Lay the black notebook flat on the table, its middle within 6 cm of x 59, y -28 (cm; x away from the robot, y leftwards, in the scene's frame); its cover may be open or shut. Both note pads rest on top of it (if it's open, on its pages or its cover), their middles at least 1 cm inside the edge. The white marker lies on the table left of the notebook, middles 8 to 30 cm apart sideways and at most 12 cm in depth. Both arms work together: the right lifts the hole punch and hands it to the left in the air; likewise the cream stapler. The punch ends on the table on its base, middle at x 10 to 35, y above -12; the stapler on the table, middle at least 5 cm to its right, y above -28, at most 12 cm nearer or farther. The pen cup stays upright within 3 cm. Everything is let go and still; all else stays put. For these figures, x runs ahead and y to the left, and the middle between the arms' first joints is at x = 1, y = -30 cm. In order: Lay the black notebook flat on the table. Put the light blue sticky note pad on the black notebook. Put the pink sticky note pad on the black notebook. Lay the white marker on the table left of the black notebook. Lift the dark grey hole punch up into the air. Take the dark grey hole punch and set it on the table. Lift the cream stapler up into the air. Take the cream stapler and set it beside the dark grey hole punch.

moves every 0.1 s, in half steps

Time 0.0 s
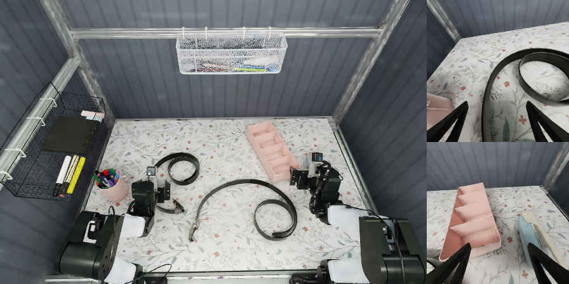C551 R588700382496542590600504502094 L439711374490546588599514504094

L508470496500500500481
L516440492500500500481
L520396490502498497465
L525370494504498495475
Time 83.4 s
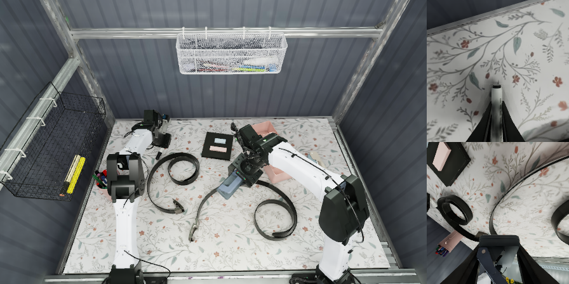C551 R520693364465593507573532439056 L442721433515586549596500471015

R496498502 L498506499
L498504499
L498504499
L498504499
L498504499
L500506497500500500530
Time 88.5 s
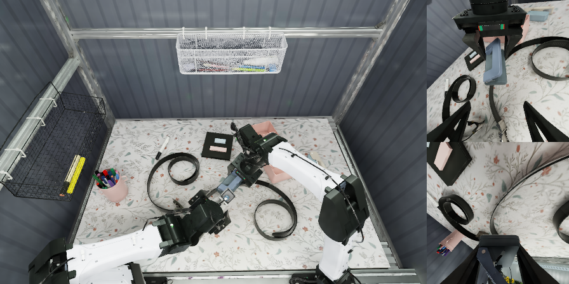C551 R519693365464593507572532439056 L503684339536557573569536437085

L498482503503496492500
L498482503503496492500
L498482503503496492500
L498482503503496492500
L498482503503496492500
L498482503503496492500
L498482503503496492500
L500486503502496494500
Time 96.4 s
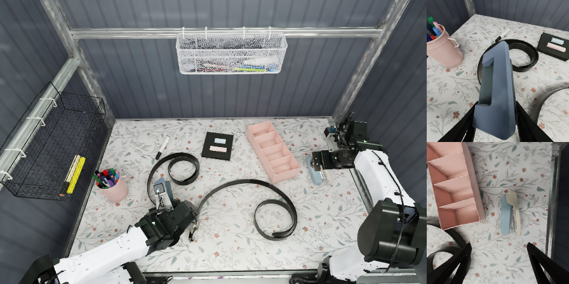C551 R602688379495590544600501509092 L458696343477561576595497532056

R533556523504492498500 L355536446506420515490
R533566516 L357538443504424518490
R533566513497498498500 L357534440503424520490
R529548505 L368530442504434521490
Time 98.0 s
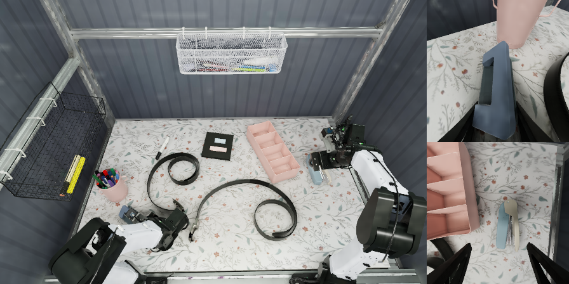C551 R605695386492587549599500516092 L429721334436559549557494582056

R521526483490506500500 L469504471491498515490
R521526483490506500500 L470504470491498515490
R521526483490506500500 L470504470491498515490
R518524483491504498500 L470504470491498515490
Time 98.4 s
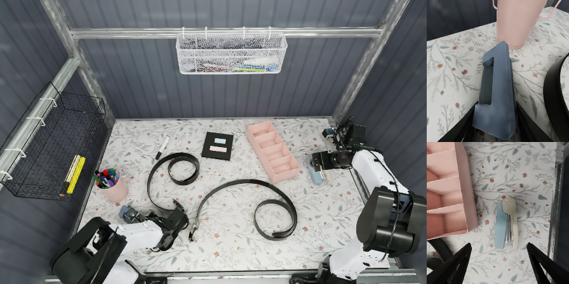C551 R606697386493588548599500515092 L429721334435558549557494582056

R512518484493502500500 L470504470491498515490
R505512486 L470504470491498515490
R503510490 L470504470491498515490
R503510490 L472504471489498514490
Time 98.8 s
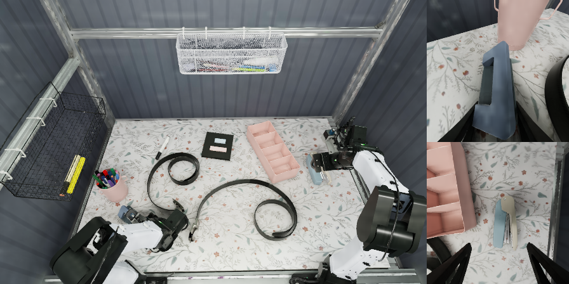C551 R607697385493588547599500514092 L428721333434557549556494582056

R503510490 L478504473489500511490
R501510488 L484504478490500510490
R501510488 L486504482490500507490
R503510490 L488504483491500505490
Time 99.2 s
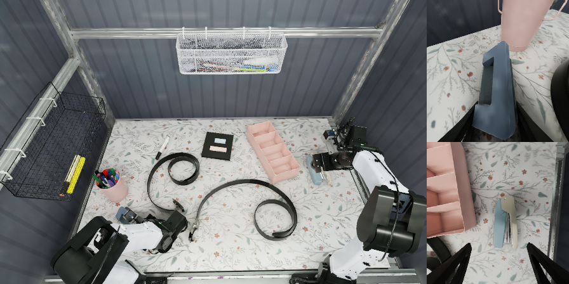C551 R607698385493588547599500515092 L427721332433556549556496583056

R502508491 L489504484491500505490
R502508491 L489504484491500505490
R502508491 L489502484491500505490
R502508491 L489502484492500504490
R502508491 L489502484492500504490
R502508491 L489504484491500505490
R503506492 L489504484491500505490
R504504495 L489502484492500504490
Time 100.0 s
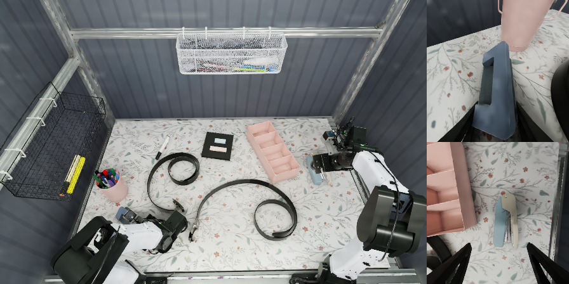C551 R607698384493589546599501515092 L427721332432556549556496583056

R502502497 L489502484492500504490
L489502484492500504490
L489502484491500505490
R506522505 L489504484492500504529
R513542513 L493502487492500504529
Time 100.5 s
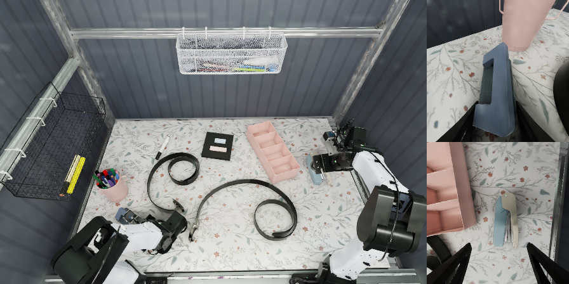C551 R607700384493589545599501514092 L426721331432555548556498583070

R519562522 L494502488493500502525
R522566530 L499502492494500501500
R519560535507498498500 L506484489
R515552537511498496500 L513464487
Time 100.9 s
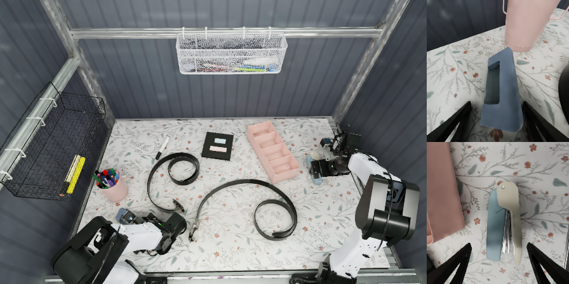C551 R609713385492591541599502514092 L425721330430555546555500583083

R512540534512498497500 L520440487492506497500
R508530532512498497500 L529424492493512492500
R508520532511498499500 L529408489486522489500
R508516529510498497500 L528400486477532490500
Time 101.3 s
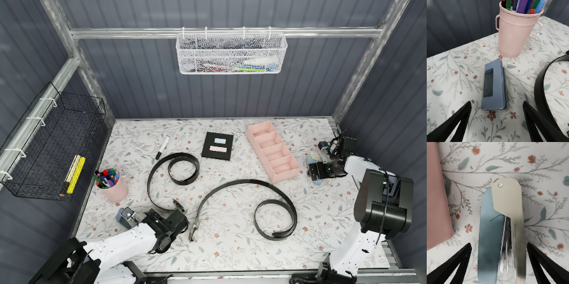C551 R610719388493590542599501515092 L430709331438558552560493580083

R506508522508498499500 L525400487472538491500
R504500518508500499500 L527406485466542494500
R502496514508500499460 L518444483469534501500
R501496511506500499460 L509476485474524505500
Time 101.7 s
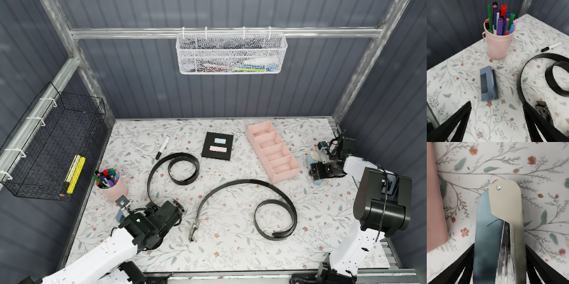C551 R611720389493590543599500515074 L434695331449565557570492571083

R500494510504500501475 L505498486480516507500
R500494510504500501489 L506498492488510503500
R500494510504500501489 L508496496492508501500
R500494510504500501489 L508494499496506499500
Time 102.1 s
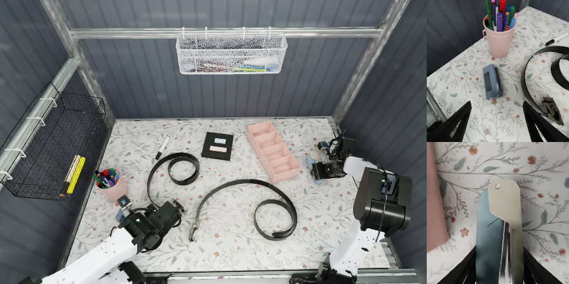C551 R611721389493590543599500515060 L433695329449567554572500569083

R500494510 L509494502496506499500
R500494510 L509492502497506498500
R500494510 L509492502497506498500
R500494510 L509492502497506498500
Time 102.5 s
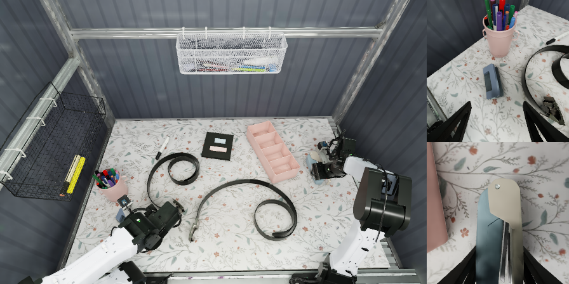C551 R611721389493590543599500515060 L433696329449567554573501569083

R500494510 L510492503497506498500
R500494510 L510492503498506499500
R500480510 L509492502500506497500
R501464508 L509492502500506497500
R501446508 L509492502
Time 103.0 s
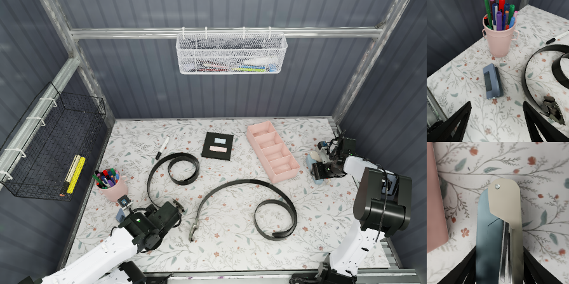C551 R611720389493590543599501515060 L433696329449567554573501568083

R501428508 L509492502
R500402503 L509492502
R498380496 L508492503
R491358485507500498490 L508492503
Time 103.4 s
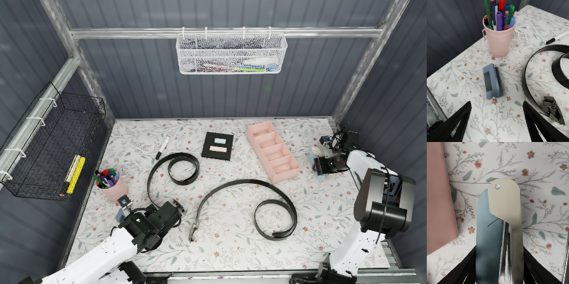C551 R611711390492590542599501515060 L433696329449567554573501568083

R488346476507500498490 L509492502
R483352467 L509492502
R482366461 L509492502
R484432465 L508492503
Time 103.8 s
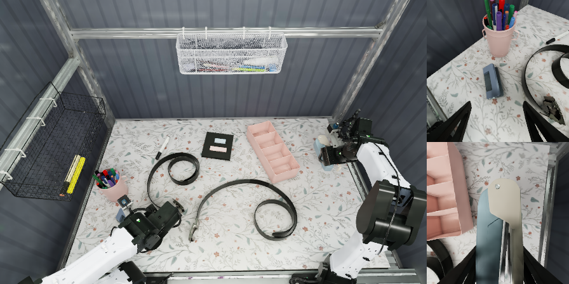C551 R611692389494589546599499515060 L433696329449567554573501568083

R486492469 L509492502
R488512476 L509492502
R491508483 L509492502
R494482498 L508492503
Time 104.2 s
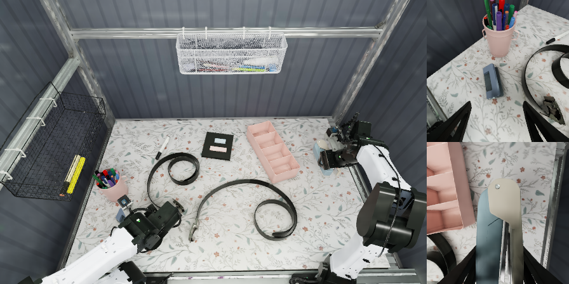C551 R610695385492590542599501515060 L433696329449567554573501568083

R496476502507500498490 L508492503
R496476502507500498490 L509492502
R496476502507500498490 L509492502
R496476502507500498490 L509492502
R496476502507500498490 L509492502
R496476502507500498490 L509492502
R496478502507500498490 L508492503
R496482502506500499490 L508492503
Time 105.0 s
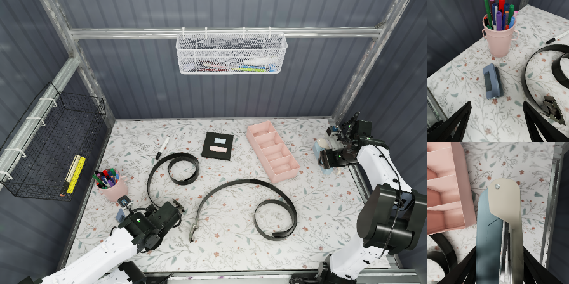C551 R609693385493590544599501515060 L433696329449567554573501568083

R499490502 L509492502
L509492502
L509492502
L508492503
L515486507492512497500
L520480510488520496500
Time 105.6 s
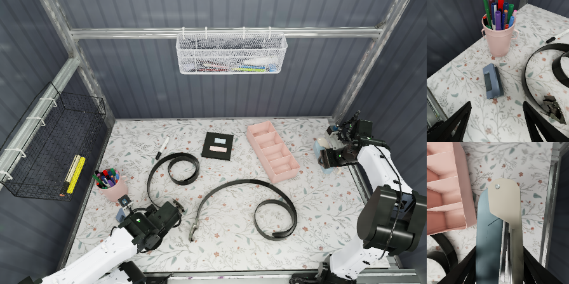C551 R609692385493589545599500515060 L433696329449568553574502568083

L532468517478536496500
L542458525472546494500
L552454527465558493500
L556454528460564492500
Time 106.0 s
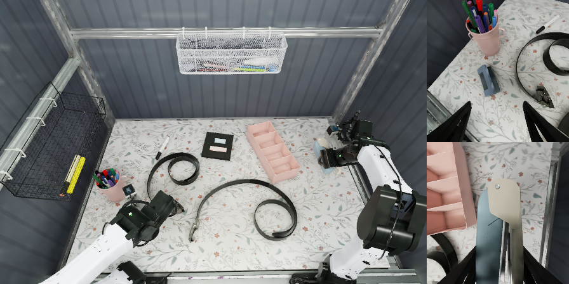C551 R609692385493589545599500515060 L437690332460576551584508553083

R474494485499502504490 L559458525456570494495
R445490470499502512490 L560458524454574495495
R405482447498504519490 L561458522455576493495
R380478430496506525490 L563456520456576491500
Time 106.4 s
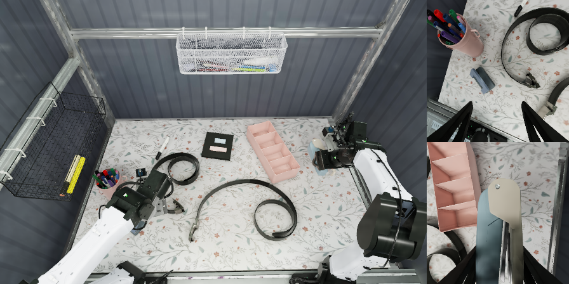C551 R599690381489588546599505515060 L444684337475587542596516525078

R367480423493508532490 L567456521457576487500
R369486422490510535490 L573454523456574481500
R372498424486510537490 L588458530461560465500
R372506427484512538490 L601462532465546450500
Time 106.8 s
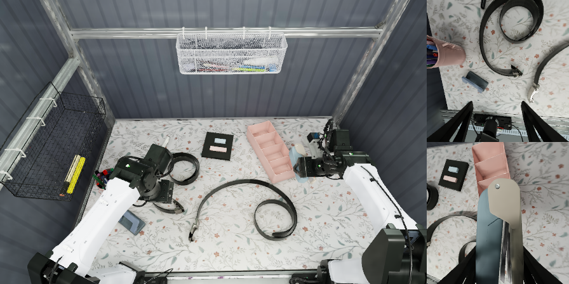C551 R577685370475585546597520515060 L453679343493596526599509495078

R376510435484512538490 L610470531470526437500
R378510442484512538490 L614474532475512428500
R383508453486512537490 L616474533477502425500
R381506461490512540490 L618470537480494421500
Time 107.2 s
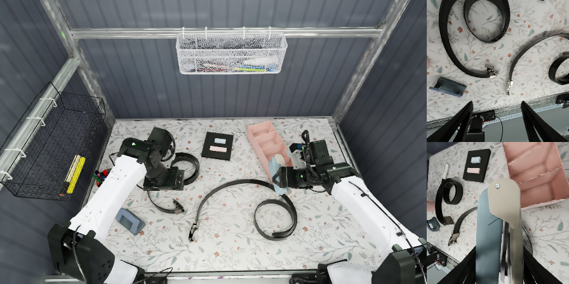C551 R556686359460583540592538513060 L466678349521597511598480493078

R379506467491512541490 L620464544483490421500
R378506472491512541490 L622460551485486418500
R374504476493512542490 L617456552487486422500
R375500479495512542490 L609454551489488426500
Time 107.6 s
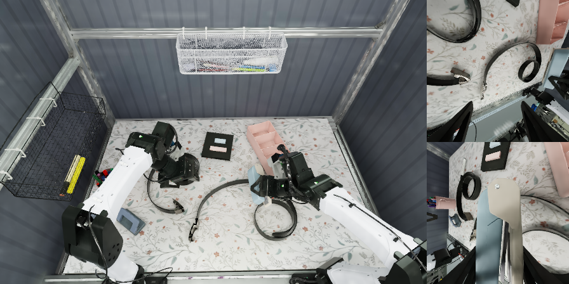C551 R536688351446576535583555509060 L480679354549587503587451506078

R383496488498512539490 L598456550495490438500
R394494500499512534490 L588458550499494449500
R417494519500512526490 L580466547504498462500
R432504533502512517490 L577474544506502472500
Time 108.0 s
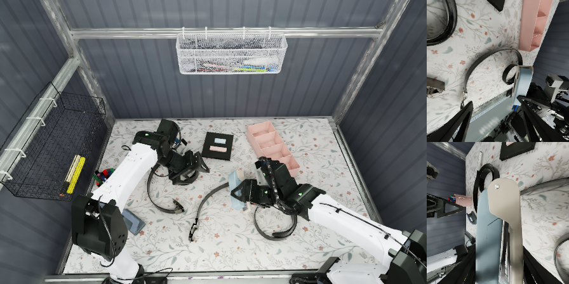C551 R519687347434568532573568506060 L489679360563577502576437515078

R447510540504512508490 L574478539509504479500
R453506545505510504490 L572478535511504483500
R467494540508508503490 L554474529509504485500
R479484537510508503490 L541472522511504486500
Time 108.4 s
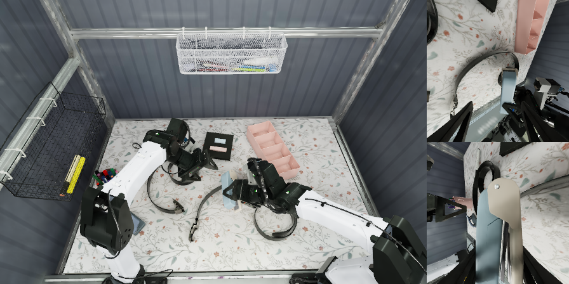C551 R513690349434568532572569502060 L495680364565576502574435516078

R488484529512506504490 L529470518511504486500
R490488525510504503490 L526470512510506487500
R492490524509504502490 L525470510510506487500
R493492522510504500490 L524472508510508487500
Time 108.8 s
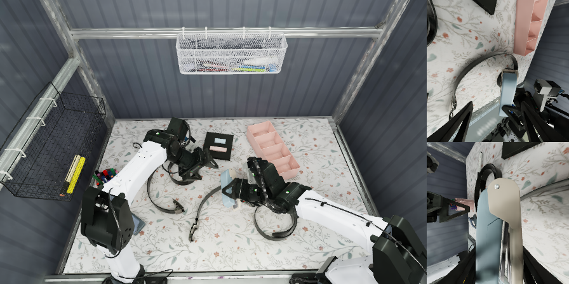C551 R513690350433567533571570502060 L496680365566575503574435516078

R494492521508504499490 L524472508510508487500
R494492521508504499490 L524470508510508487500
R493492522508504499490 L524472508510508487500
R494492521507504500490 L524472508510508487500
R494492521507504500490 L524470508510508487500
R494494521507504500490 L524472508510508487500
R494494521508502499490 L524472508510508487500
R494494521508502499490 L524472508510508487500
R494494521508502499490 L524472508510508487500
R494494521508502499490 L524472508510508487500
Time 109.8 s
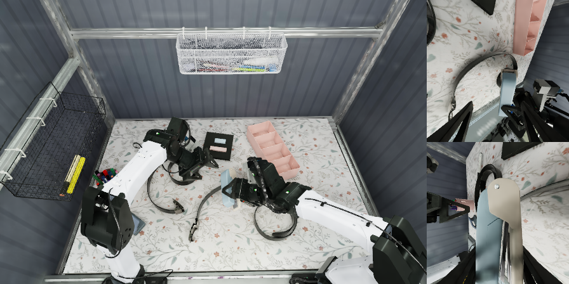C551 R513689350434567534571570502060 L496679365567574504573434515078

R494494521508502499490 L522474507509506489500
R494494518508502499490 L518482503506506492500
R496496515507502500490 L512490501504504495500
R498498509 L507496500
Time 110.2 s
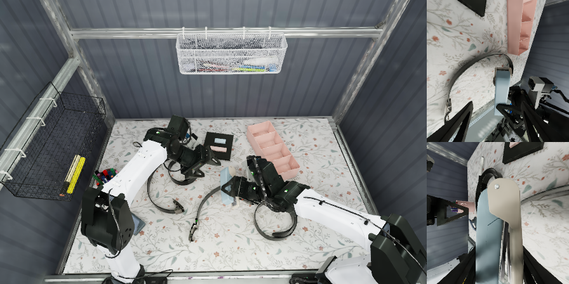C551 R512689352434566536571570503060 L498677366569572504571431513078

R499498504 L504496501
L504498501
L506498499
L504498501
L503498500
L504498498
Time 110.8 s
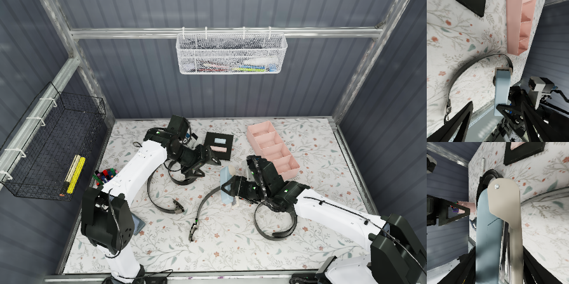C551 R512688352434565537571570503060 L498677366570572505571431512078

L504498498
L503498500
L503498500
R500504500 L504498498
R501504498 L520510503
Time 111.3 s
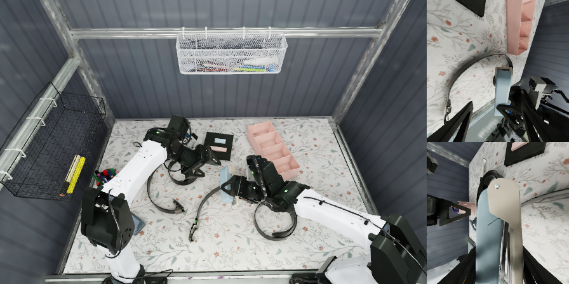C551 R512688352434565537571570504060 L498677366570572505571430512078

R501504498 L535522507
R501504498 L551536509
R501504498 L554546511
R501504498 L552552515
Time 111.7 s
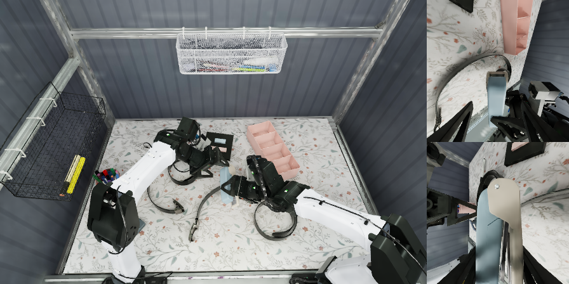C551 R512688352434565537571570504060 L507680367571570503570429509078

R501504498 L548556517499496504500
R501504498 L536550515499496504500
R501504498 L527544514499494504500
R501504498 L517534511499494504500
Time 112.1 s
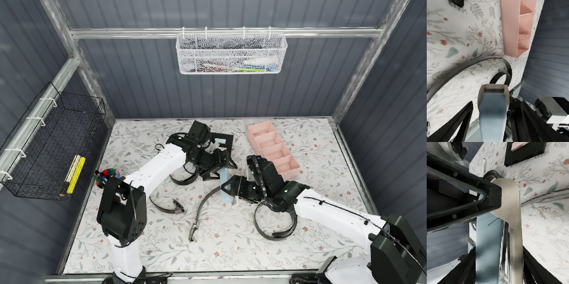C551 R512688352434565537571570504060 L513686368571570503570429509078

R501504498 L515532507499494504500
R501504498 L508530503498496506500
R501504498 L503528500498496506500
R501504498 L497524500498496506460
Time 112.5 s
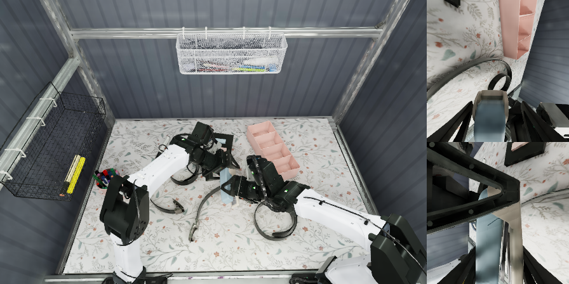C551 R512688352434565537571570504060 L515687369571570503570429509068

R501504498 L494520501498496506460
L496520499498496506460
R500504497 L502512494497498500460
R500504497 L501512496497498500460
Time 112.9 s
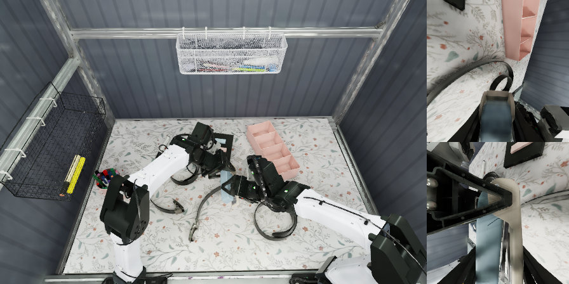C551 R512688353434565538571570504060 L515688370570572504571430509042

R500504497 L501512496497498500460
R500504497 L501510496
R500502497 L501510496
R500504497 L501510496
R500502497 L501510496
R500504497 L501510496
L501508496
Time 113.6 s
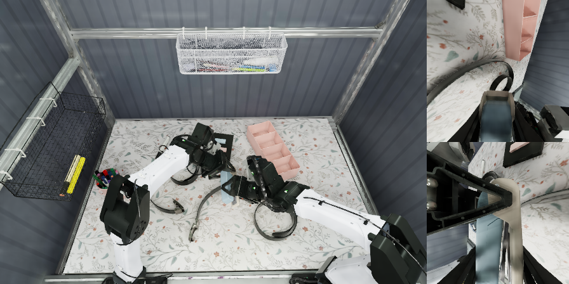C551 R513689353435565538572570503060 L515689369570571504571430510042

L501506496
L500504497
R498496499
R498496499
R497496500
R497496500
R497496500
R497494500
R497494500
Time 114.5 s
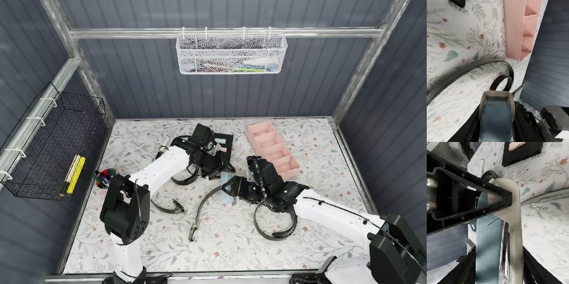C551 R513689352435566538572570503060 L515690369570571504571430510042

R497494500500498500528
R497494500500498500528
R498496499500500500519
L499492502
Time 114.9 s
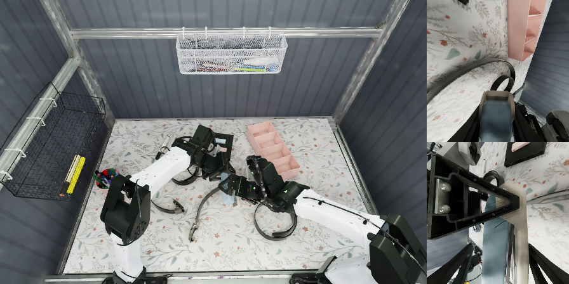C551 R512688353433564538571570505086 L515691369569573504572432512042

L498490503
R504502498 L498490503
R504502498 L498490503
R504504495 L498490503
R504504495 L498490503
R504502495 L500490503
R520488487 L500490503
R534474478 L500490503
R553456467 L499490504
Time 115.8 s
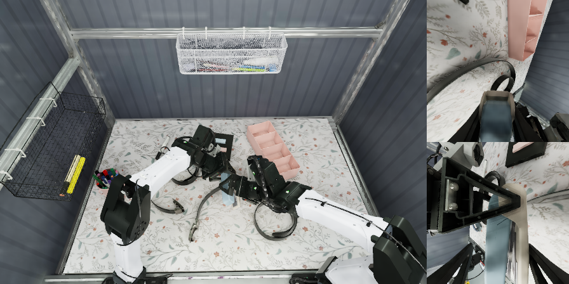C551 R513686351433564538570571505086 L515691368569573504572432512042

R566444460 L500490503
R580450461497500488500 L483486499502504504490
R588460461499496479500 L468482496500508513490
R594486469500494460500 L446474489502514524490
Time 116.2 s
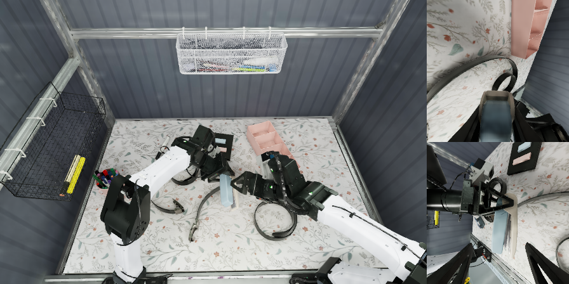C551 R523674348434563541571570509087 L513690367566575501575434512041

R598510474503492447500 L427466490504516531490
R603524478504490435500 L409486470506526538490
R610530481506492429500 L397510446505534542490
R618524485510492427500 L391526421507546546490
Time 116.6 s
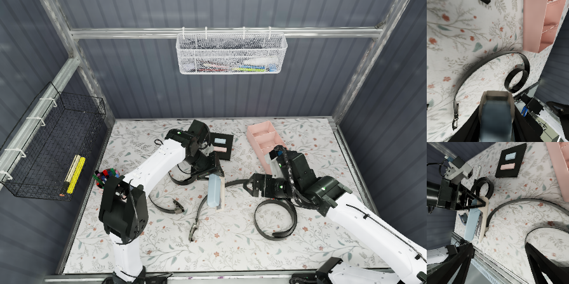C551 R535674347449574543585549517087 L502689364552585496585448502041

R621520484512492426500 L388524409511552544490
R621516484512492429500 L383522403514558544490
R618512485512492429500 L384524405517560543490
R605512485510494437500 L383526410516560545490
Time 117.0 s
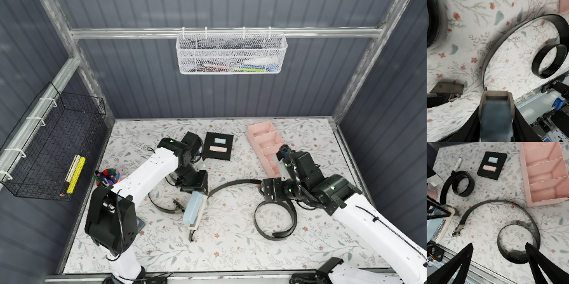C551 R548675347470582548595520525087 L487694349532594491591467476040

R592508485507496445500 L383530413516562545490
R568506487502500461500 L386530415516562545461
R550506488498502473500 L387530418515560547461
R537506488496504482500 L402534427514554541461
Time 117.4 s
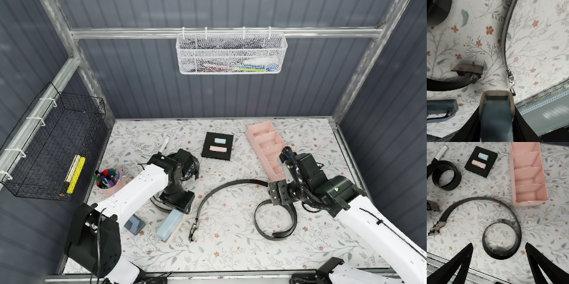C551 R554676347481584551596505528087 L473699338513599492587485454040

R530504488497504488500 L415540440510546536490
R527502488496504489500 L436552461508534526490
R527502488496506492500 L453562479507522518490
R524504488496506492500 L469564491504516511490
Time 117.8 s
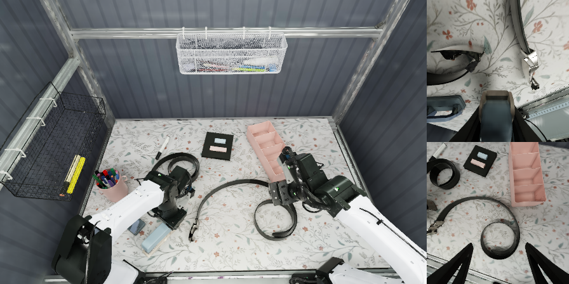C551 R555676347482584551596503529087 L463709328499600493579496439040

R524502488496506492500 L477560497505510506490
R524504488495506494500 L485546503506508505490
R523504487495506494500 L488538506505506504490
R523504487495506494500 L489532504504506505490
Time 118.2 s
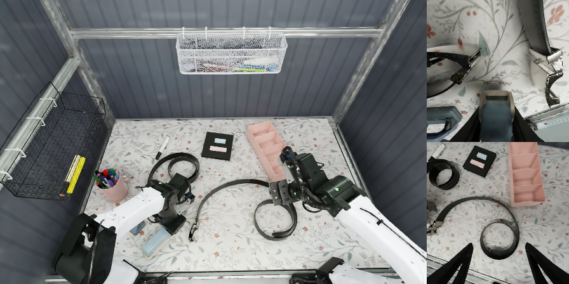C551 R555676347483584552596502528087 L462716328499600496578498437040

R523504487495506494500 L489532501501506506490
R523504487495506494500 L485526496497504508490
R523504487495506494500 L485516496497504508490
R523504487495506494500 L484508495497504508490
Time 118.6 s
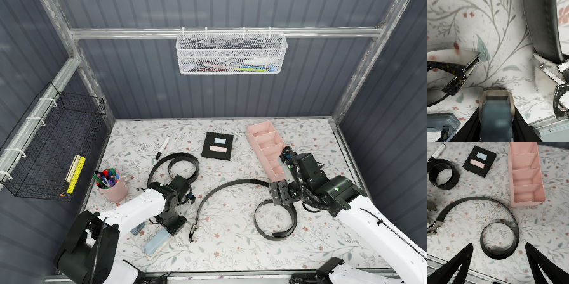C551 R555676347483584552596502528087 L463719328500600497578498437040

R523502487495506494500 L484508495497504508490
R520502487495504494500 L483508492497504508490
R515502491496504495500 L483508492497504508490
R509500495 L483508492495504509490
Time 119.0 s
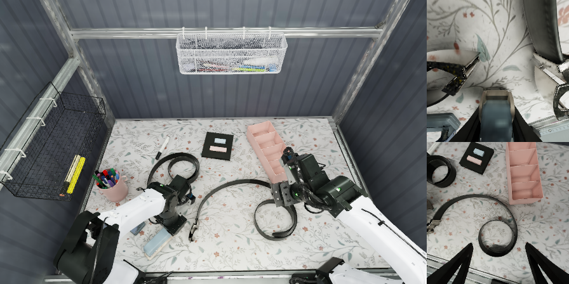C551 R557676346485585550596501527087 L463719328500600497578498437040

R508498496 L483508492495504509490
R508498496 L483508492495504509490
R505498496 L483508492497504508490
R505498496 L482508494497504508490
R505498496 L484508495497504508490
R505498496 L484508495497504508490
R505498496 L484508495497504508490
R505498496 L484508495497504508490
